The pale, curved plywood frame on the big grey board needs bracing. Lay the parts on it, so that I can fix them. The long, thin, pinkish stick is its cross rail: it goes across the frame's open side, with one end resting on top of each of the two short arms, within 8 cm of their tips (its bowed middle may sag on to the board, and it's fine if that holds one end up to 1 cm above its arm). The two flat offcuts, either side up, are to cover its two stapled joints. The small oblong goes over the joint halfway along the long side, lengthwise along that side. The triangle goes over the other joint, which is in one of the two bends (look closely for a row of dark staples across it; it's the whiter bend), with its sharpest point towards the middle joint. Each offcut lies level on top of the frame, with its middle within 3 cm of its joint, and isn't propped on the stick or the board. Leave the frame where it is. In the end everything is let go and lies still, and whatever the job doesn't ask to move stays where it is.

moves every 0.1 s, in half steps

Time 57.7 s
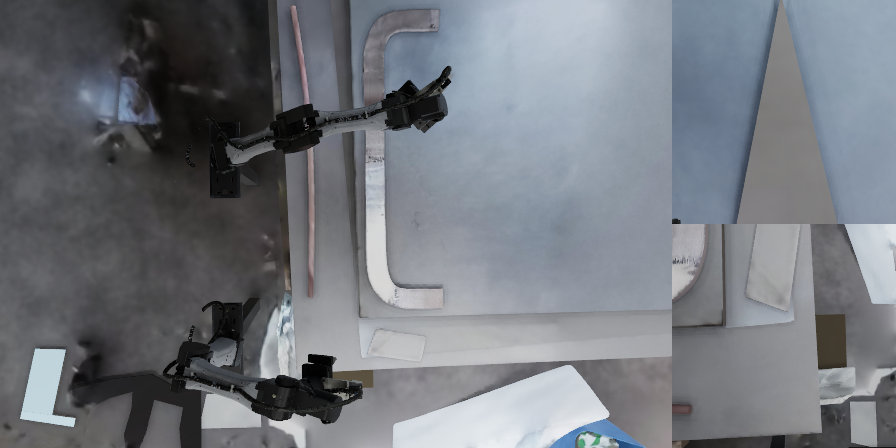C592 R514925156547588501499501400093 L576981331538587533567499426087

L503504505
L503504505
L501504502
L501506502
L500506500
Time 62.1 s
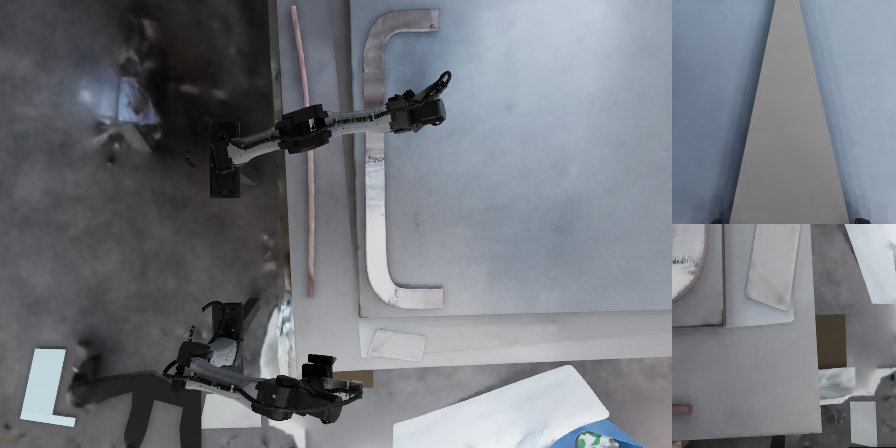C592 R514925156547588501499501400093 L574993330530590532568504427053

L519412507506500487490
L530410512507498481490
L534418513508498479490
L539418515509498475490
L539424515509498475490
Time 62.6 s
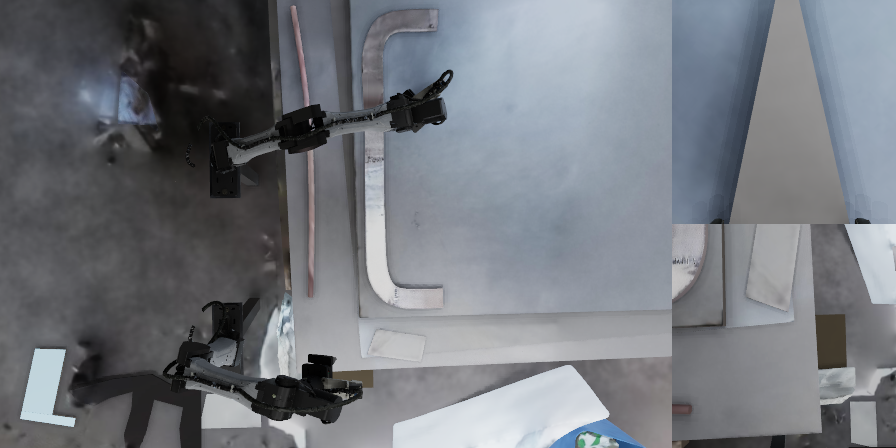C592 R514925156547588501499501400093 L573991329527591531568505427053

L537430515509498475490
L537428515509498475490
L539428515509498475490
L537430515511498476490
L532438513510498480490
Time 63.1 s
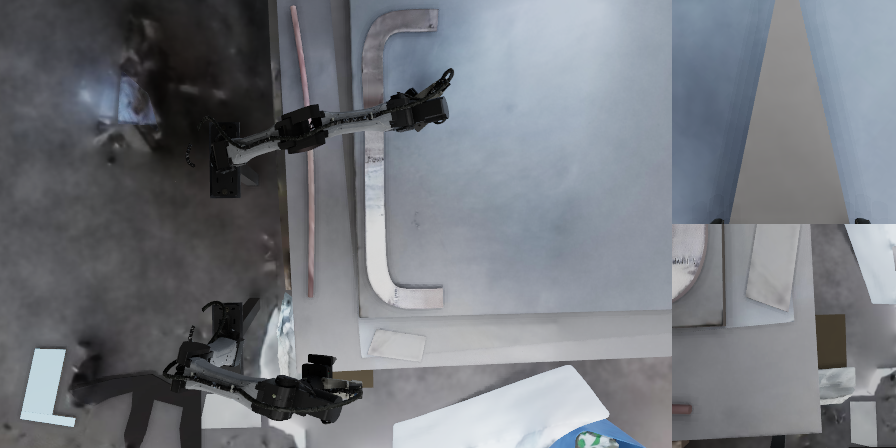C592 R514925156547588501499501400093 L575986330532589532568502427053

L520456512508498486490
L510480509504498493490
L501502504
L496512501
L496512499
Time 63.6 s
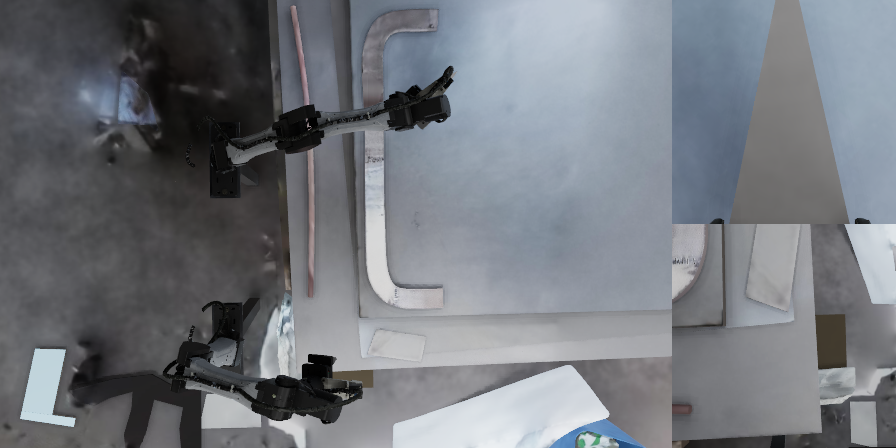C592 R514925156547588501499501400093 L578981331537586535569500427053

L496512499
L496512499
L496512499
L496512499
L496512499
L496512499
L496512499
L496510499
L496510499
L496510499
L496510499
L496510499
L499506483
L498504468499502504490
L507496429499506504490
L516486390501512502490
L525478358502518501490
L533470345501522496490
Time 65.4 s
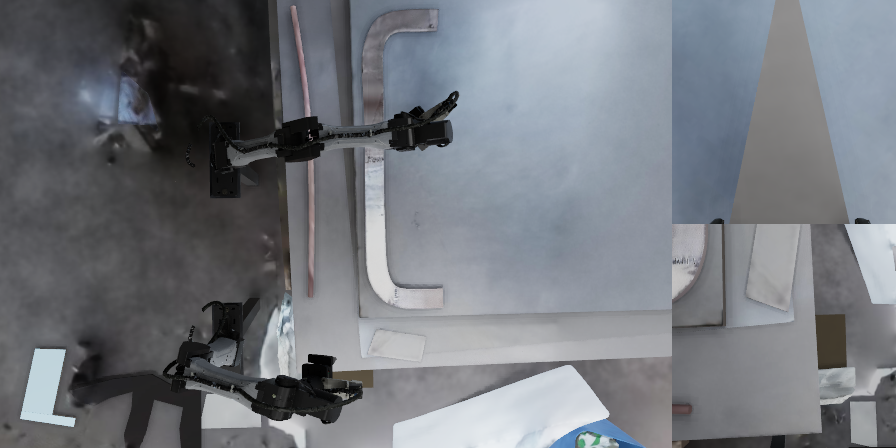C592 R514925156547588501499501400093 L580980313538587531562501421053

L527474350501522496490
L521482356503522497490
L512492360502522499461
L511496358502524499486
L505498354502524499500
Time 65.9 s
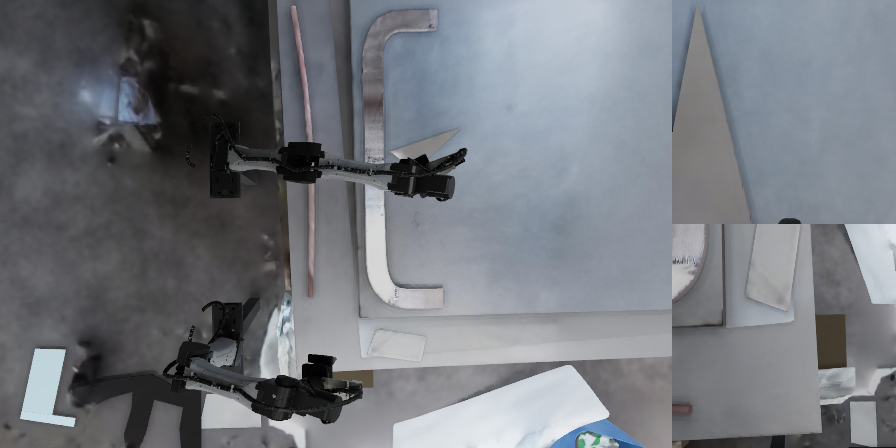C592 R514925156547588501499501400093 L583977281544586524545501411000

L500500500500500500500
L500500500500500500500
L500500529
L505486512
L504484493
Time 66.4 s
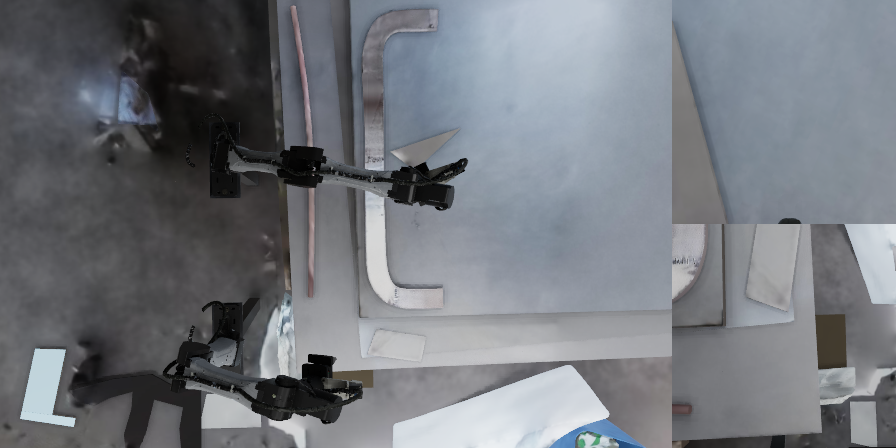C592 R514925156547588501499501400093 L583979279543587523544502410000

L505484491
L504484493
L504484493
L505484497
L504484499
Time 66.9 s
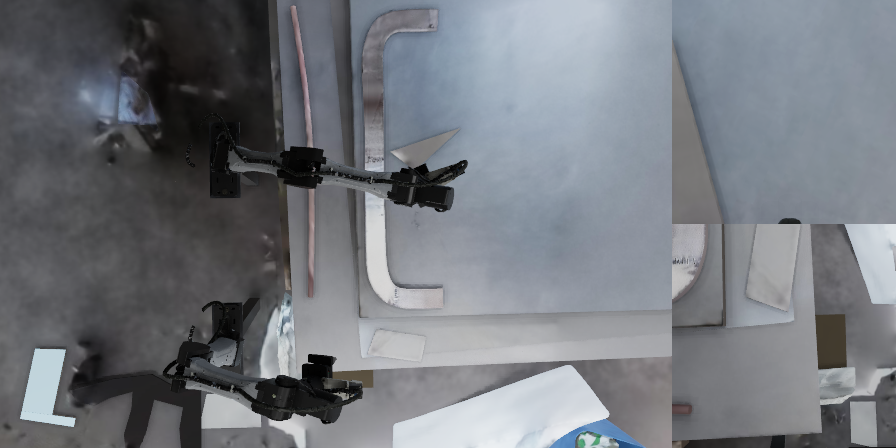C592 R514925156547588501499501400093 L582979278543587523544502410000

L504486499
L504486499
L506488508499500496540
L506492514498500493540
L504500537498496493540
L497508555495494495540
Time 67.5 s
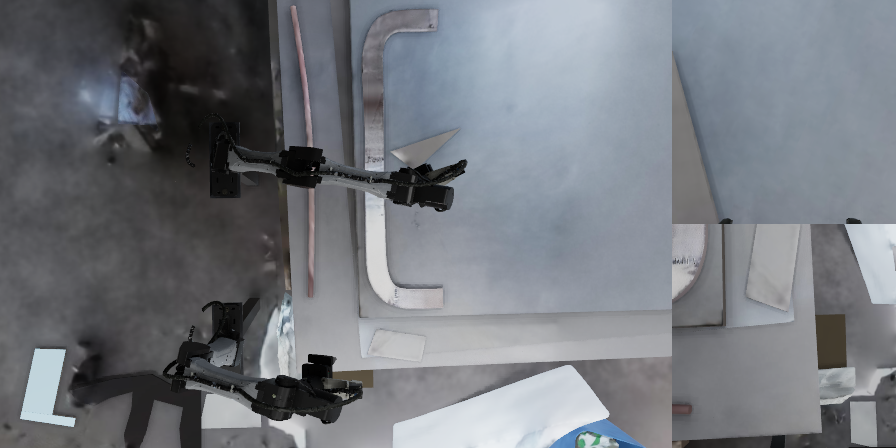C592 R514925156547588501499501400093 L583979279545586523544501410056

L491516578497490497536
L484522593496488499517
L483520583496490501500
L484518566496494501500
L488512542
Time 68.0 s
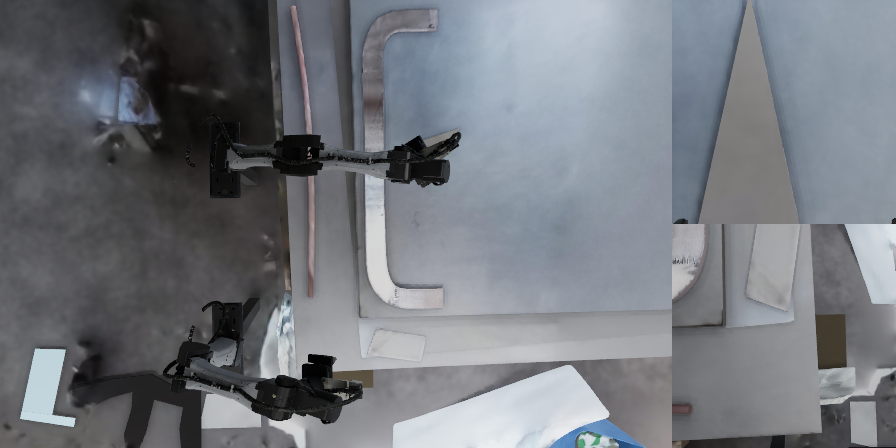C592 R514925156547588501499501400093 L580983294542587525551500414082

L488510530498500501500
L491504516
L495502511
L495502509
L493502509
L493502510
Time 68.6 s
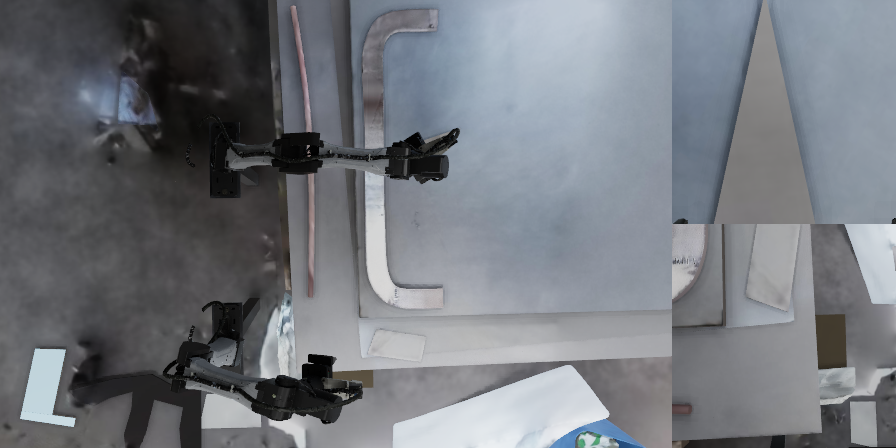C592 R514925156547588501499501400093 L579984296542587525551500414082

L493502510
L495502509
L498500506
hold
hold
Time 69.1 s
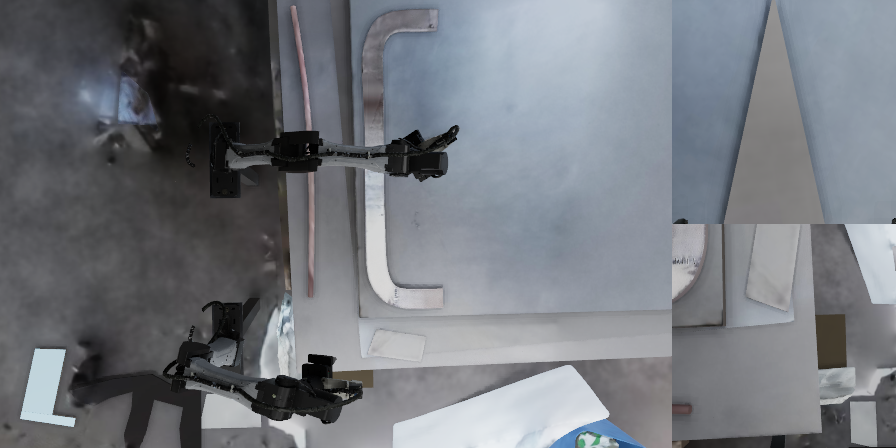C592 R514925156547588501499501400093 L579984297542587524551499414082

hold
L500504500
L501508502501500498500
L501522504
L500534508501498498500
L500540508
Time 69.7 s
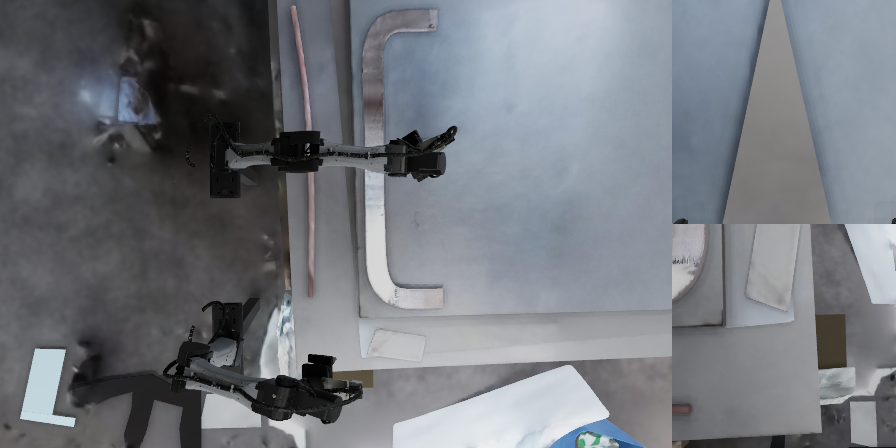C592 R514925156547588501499501400093 L578988298542587524551500414082

L502540509500496500500
L503534505
L503532503
L499536504
L495536503501498504500
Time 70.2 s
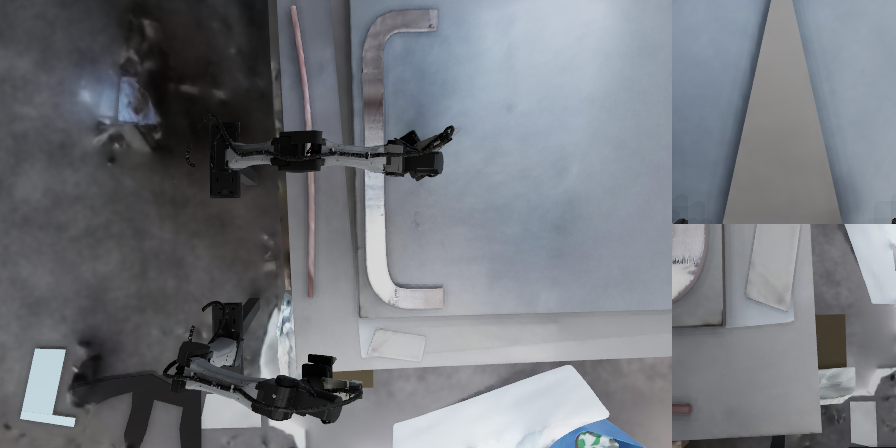C592 R514925156547588501499501400093 L578991298543587525551499414082

L499528504
L499524502
L499526504
L497526503
L497526503500498506500
L495526503500498506500
L495526503500498506500
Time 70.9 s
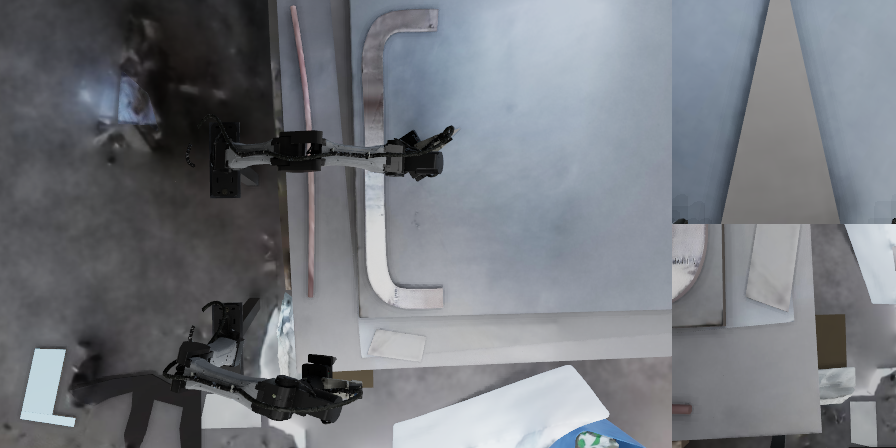C592 R514925156547588501499501400093 L578992298543587525551499414082

L495524503500498506500
L497522503
L498512501
hold
hold
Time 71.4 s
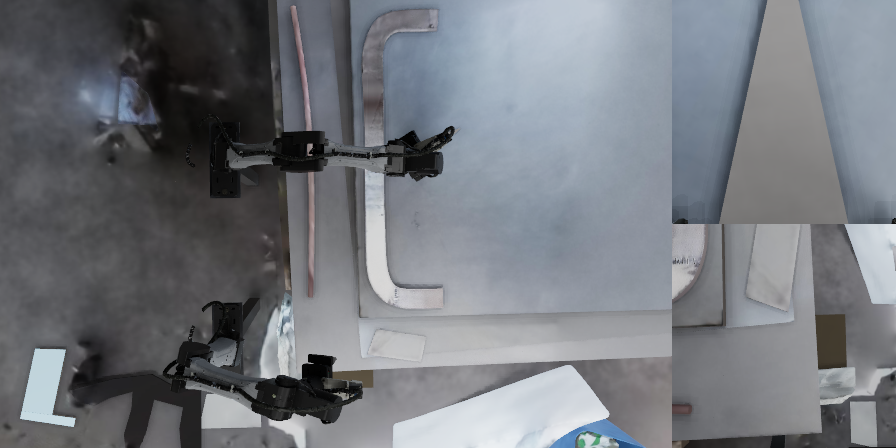C592 R514925156547588501499501400093 L578994298541588525551500414082

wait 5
L499506502
L499510502
L500510500
L498508501
L498510501
L498510499
L498508499
L498508501
L498508499
L498508499
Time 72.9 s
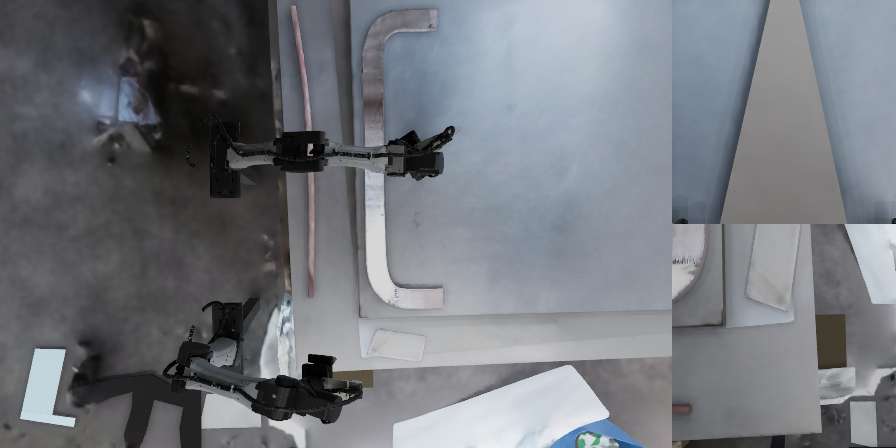C592 R514925156547588501499501400093 L578994299542587525552500415082

L496508499
L496508499
L496508499
L494508498499500502495
L494508498499500502495
L494508498499500502491
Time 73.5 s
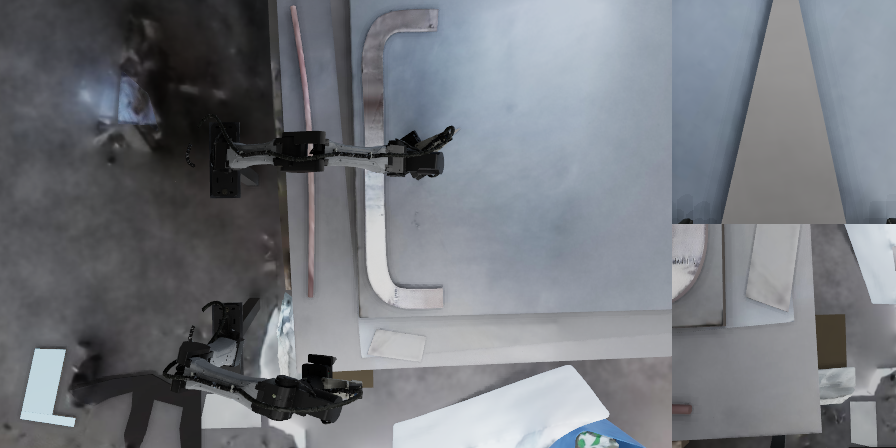C592 R514925156547588501499501400093 L579994299542587526552500415076

L492508498499502504491
L493508496499502504491
L491508495497502503491
L491508495496502505491
L491508495498502506491
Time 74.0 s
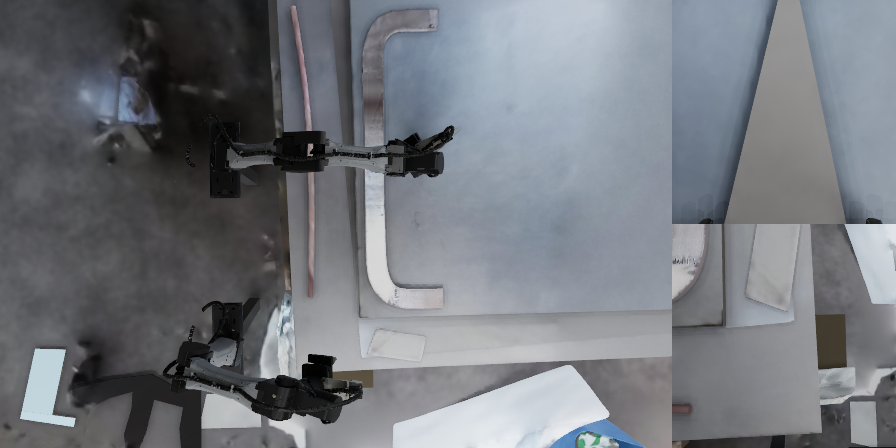C592 R514925156547588501499501400093 L579994299543586527553500415060

L491506495498502506491
L493506496497502503491
L493506496497502503491
L491506493497502503491
L491506493496502505495
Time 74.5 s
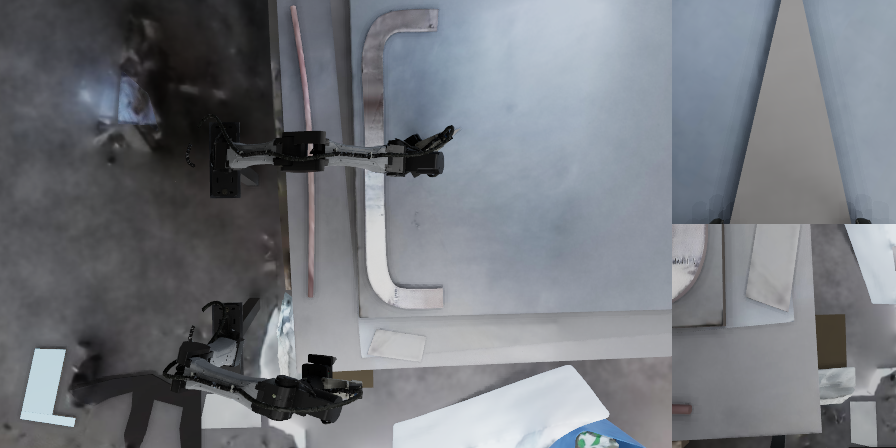C592 R514925156547588501499501400093 L579994300543586527553500415053

L491506495498502506495
L491506493496502505495
L491506493497502503506
L491506493
L491506493
L491506495
L491506495498502506500
L491506493498502506500
L491506493
L489504495498502506500
L489500495498502506500
L487492494498502508500
L485482496498502508500
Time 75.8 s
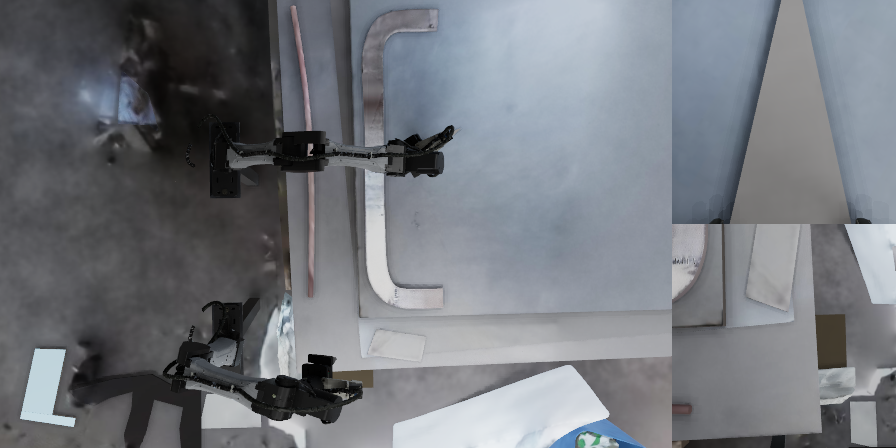C592 R514925156547588501499501400093 L579994300543586527553500415054

L487474494498502508500
L491466495
L495464496499502502500
L503460497
L509460498
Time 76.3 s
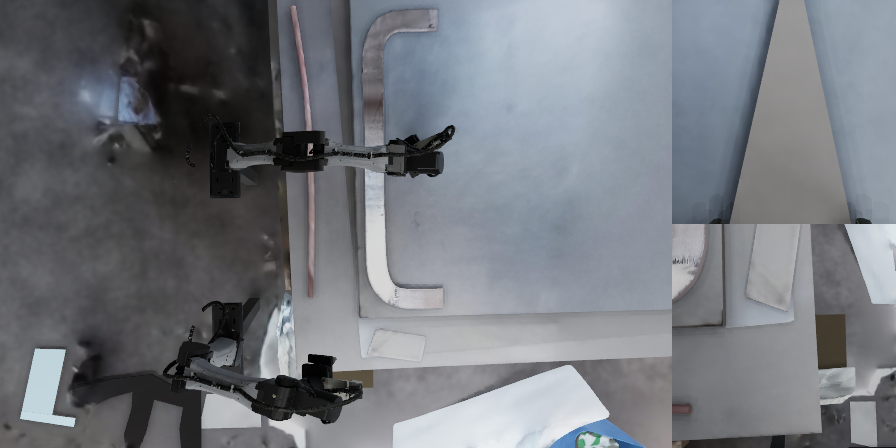C592 R514925156547588501499501400093 L577994299539588525553501415053

L509460498
L509460498500502494500
L511460499500500494500
L511462499500502494500
L513462499500500492500
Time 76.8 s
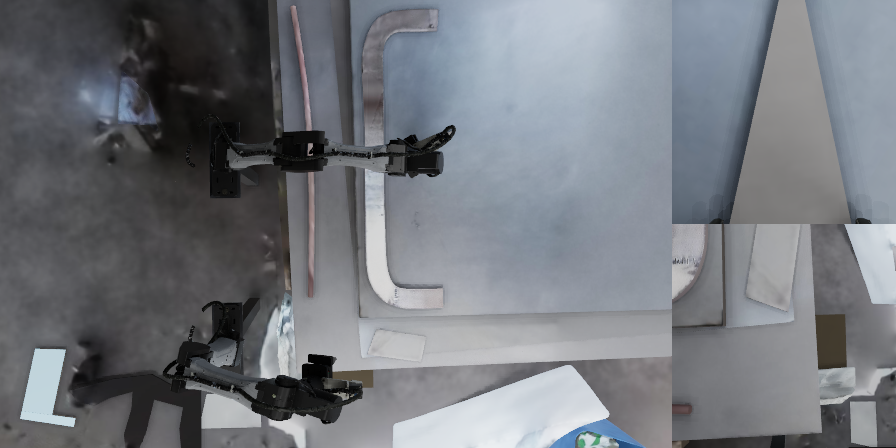C592 R514925156547588501499501400093 L575994299537590525552502415053

L515464500501500490500
L518464501501500488500
L518466501501500488500
L516468500501500488500
L515472500501500490500
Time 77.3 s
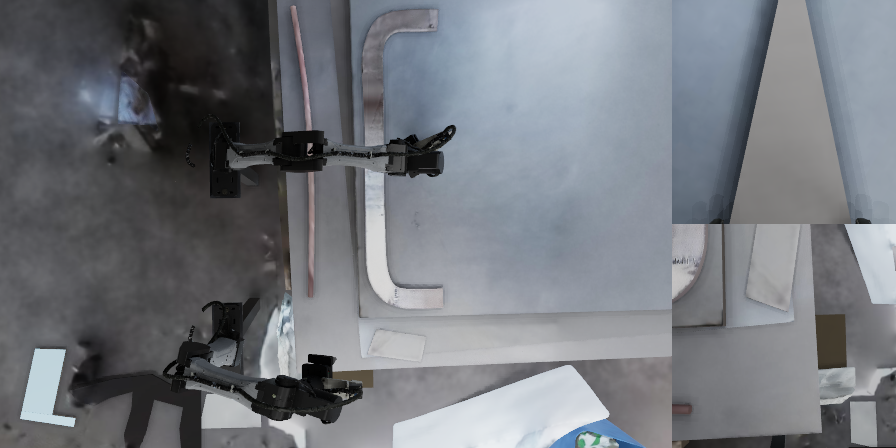C592 R514925156547588501499501400093 L576992298538589525552501415053

L514476502502500492500
L510486501
L504496501
L498504501
L498506501
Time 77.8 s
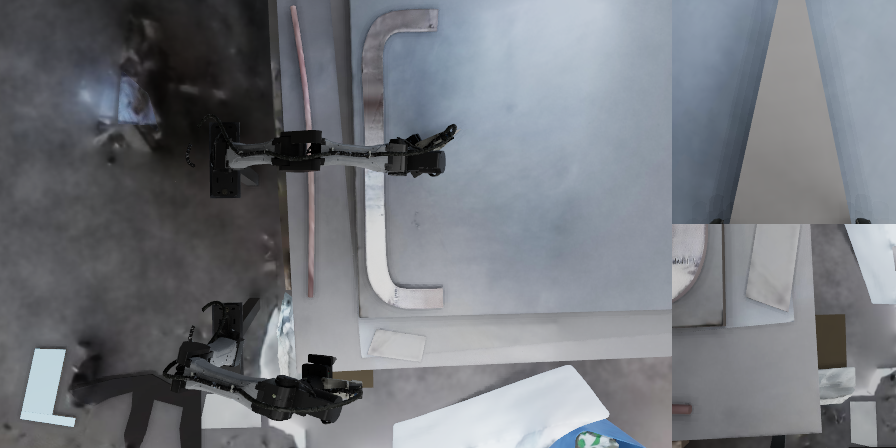C592 R514925156547588501499501400093 L578989299541588525552500415053

L498506501
L498506499
L496506499
L496506499
L496506499
L496506499
L498506499
L498506499
L498506499
L497506487
L499506475499502502500
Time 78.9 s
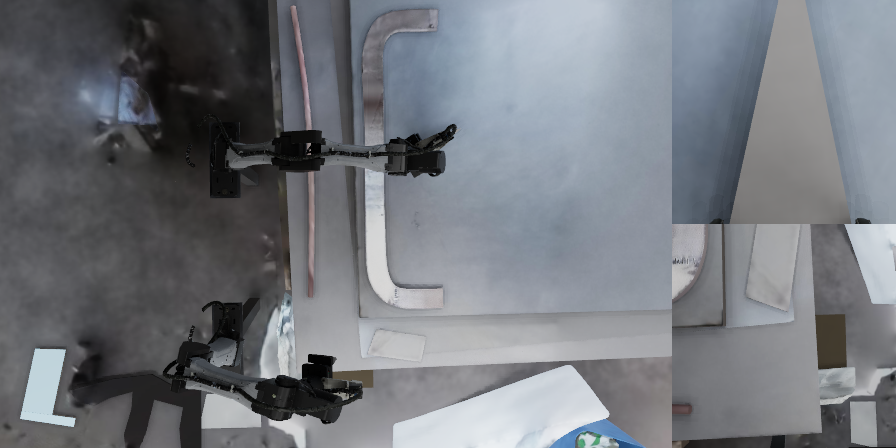C592 R514925156547588501499501400093 L578989299541588526552500415053

L501504444499508502500
L504504412499514502500
L509502386499520502500
L513500377499524502500
L515506380499524502500
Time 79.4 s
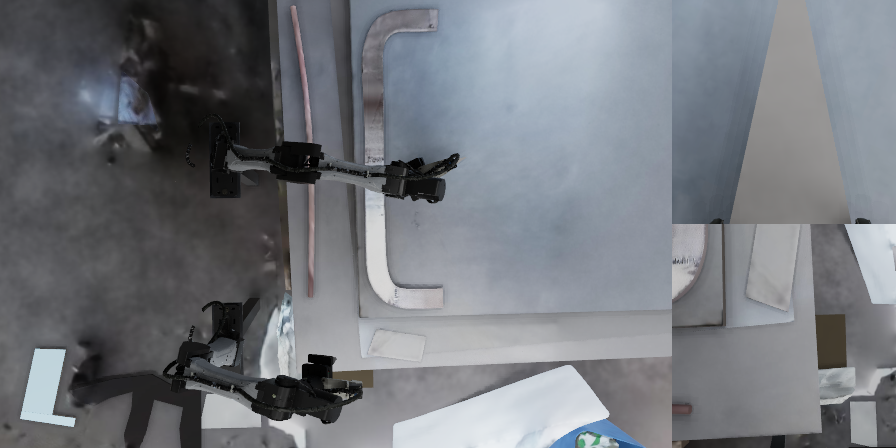C592 R514925156547588501499501400093 L580985279547586520540499408053

L511522387500524506500
L502532388502524509500
L501534386502526509500
L490532385502528509500
L487532384502528509500
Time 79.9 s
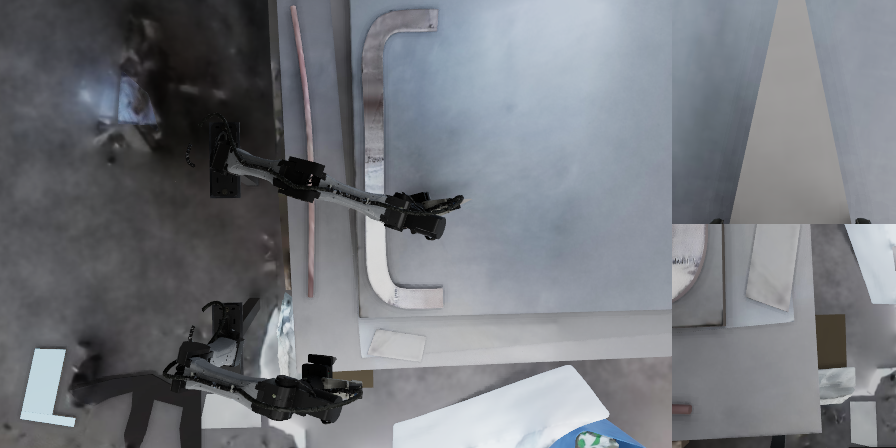C592 R514925156547588501499501400093 L581985256550586512524500403053

L482532385502526509500
L484534386502524509500
L489538391500520506500
L492540400499516504500
L496548426499510504500
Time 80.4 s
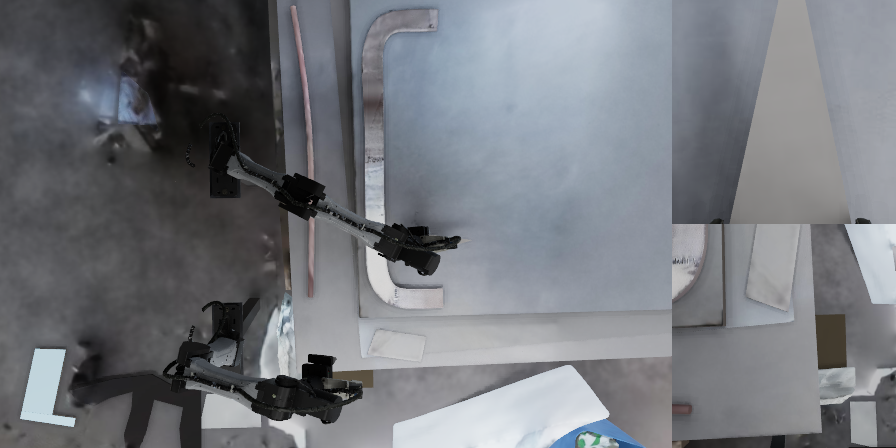C592 R514925156547588501499501400093 L580985233553585504509499400053

L497552449500506506500
L495556472500502506500
L494556486502500509500
L493550496502498507500
L494550498502498507500
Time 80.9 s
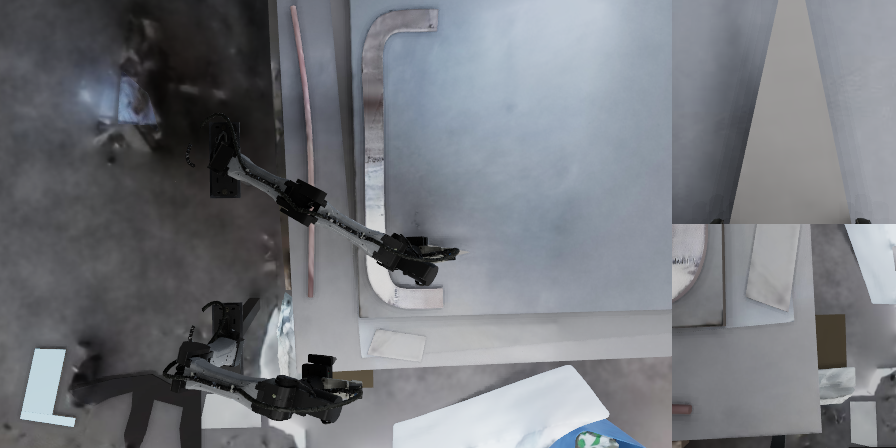C592 R514925156547588501499501400093 L580988228553585502506499400053

L494548498500498506500
L494546498500498506500
L494546500502498507500
L496540499500498506500
L496538499500498506500
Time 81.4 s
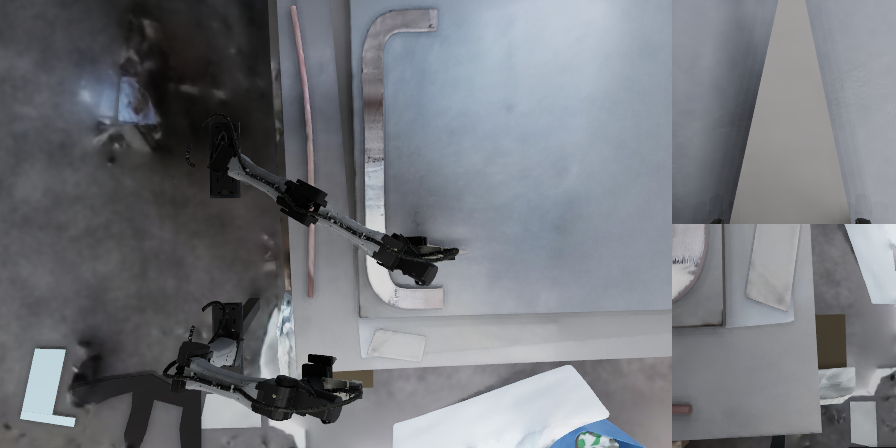C592 R514925156547588501499501400093 L580990228552585503506500400053

L496538499500498506500
L496536499500498506500
L499524498
L499508498
hold
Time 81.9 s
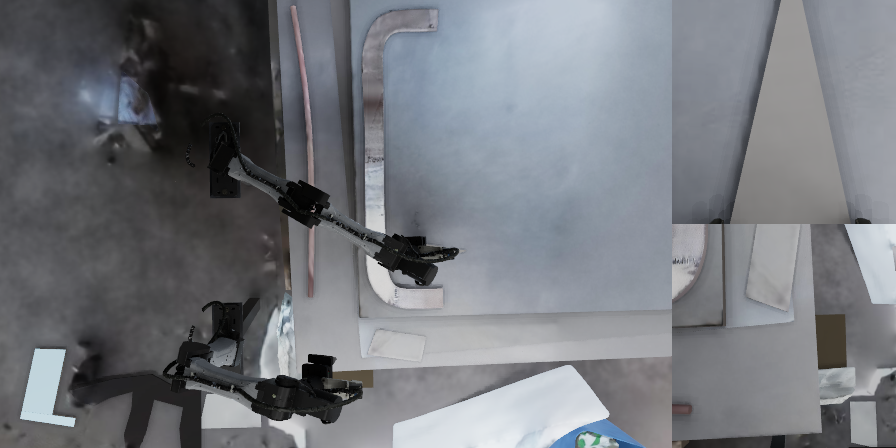C592 R514925156547588501499501400093 L579994228550586504507500400053

hold
hold
R521504500500504494500 L499498498500500500540
R542506497499506489500 L499496498500500500540
R580526497498510479500 L494490500501500502524
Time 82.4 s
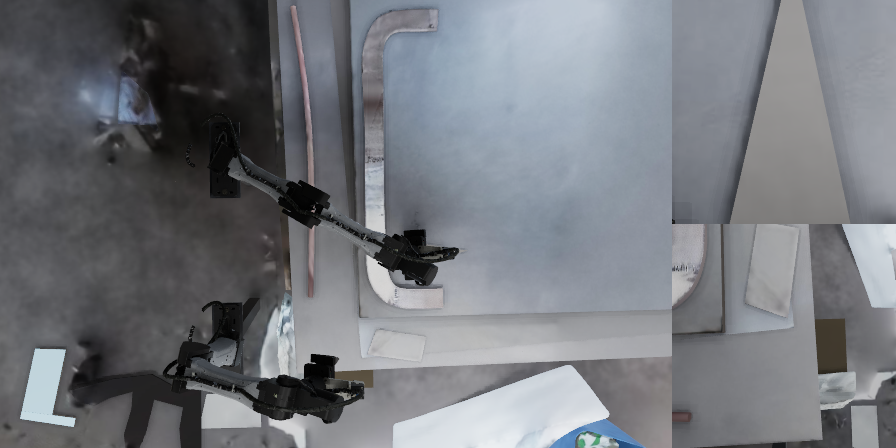C592 R517926156550587500498501400093 L579994228550586504507500400092

R610542499495514472500 L489484503
R619568504497516472500 L479462509503502505500
R621574507498518470500 L469442514504502507500
R617580505498518470500 L460394524501504504500
R614584507498518470500 L456346531498506499500
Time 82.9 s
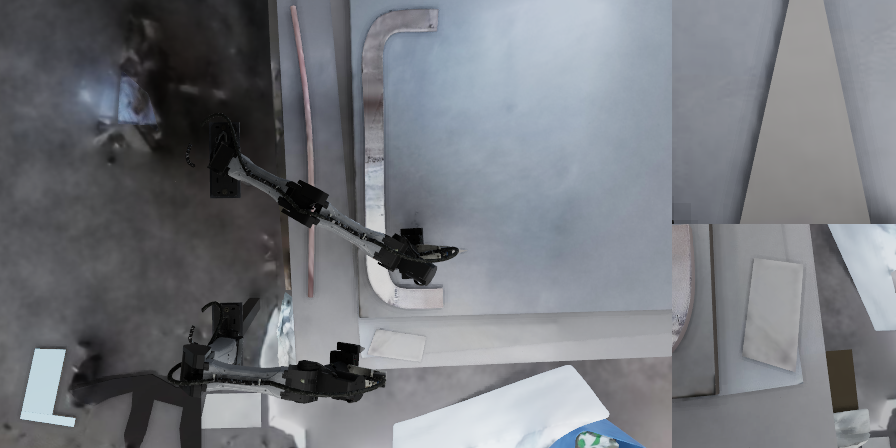C592 R533944159556583497493501400093 L576991230546589505507502400093

R610584506498516468500 L443316555497506495500
R609586505498516468500 L431306576498506493500
R600594507497514474500 L415328605501506498500
R593600509498512479500 L412352621
R575596508498510485500 L408376628503506503500
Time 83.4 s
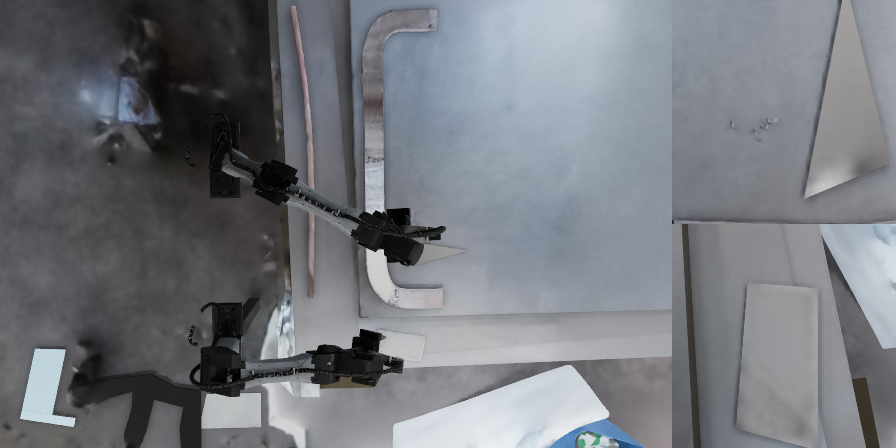C592 R548969162560579493488501401093 L562960244547588503505500400093

R559590506497508489500 L403388625503508505500
R541562501498506491500 L398392621503510505500
R527544501497504495500 L392396621503512503500
R517520499497504495500 L385404622503512503500
R513508499497504495500 L381410623503514503500
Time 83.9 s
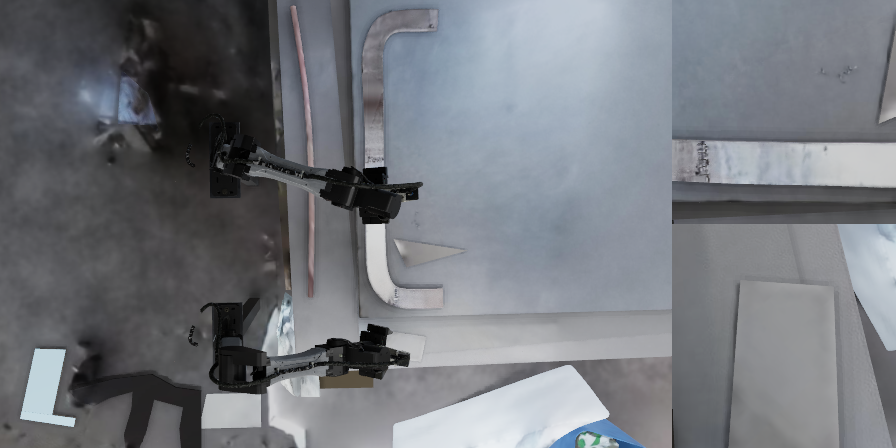C592 R553980163561579492487500401093 L545941268546589502504500400093

R507506498 L379422620501514504500
R505508497 L378432620501516504500
R503510497 L374446617501516502500
R501510498 L373454612502516501500
R501510498 L383468598502512501500
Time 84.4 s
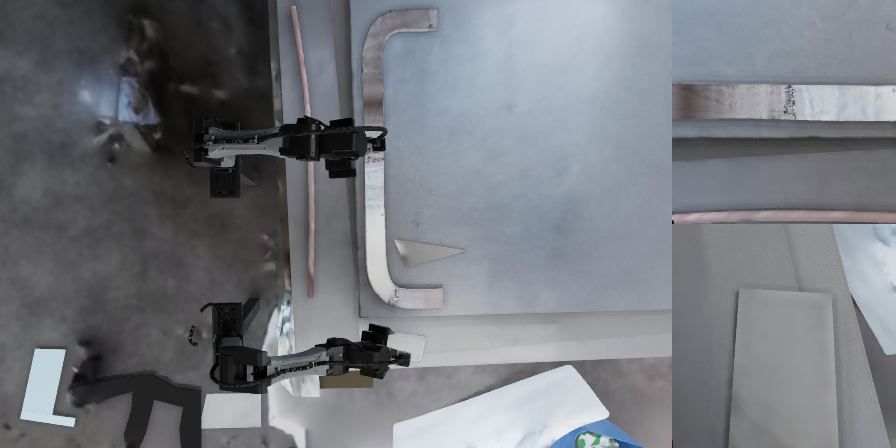C592 R554980163562578491486500401093 L525928294546589502504501400093

R500508500 L396476583502508499500
L422490555501506498500
L442498536500506500500
L463498515501506498500
L477498502501508498500
